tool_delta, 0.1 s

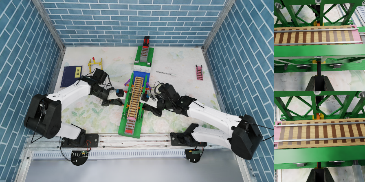R 71 771 329, -71 69 14, 21 1 98, 13. L -79 770 357, 73 67 -14, -20 1 -98, 14. Camera 890, 2 87 49, 100 -2 0

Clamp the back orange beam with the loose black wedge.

R500500500500500500487 L503498505501500500486
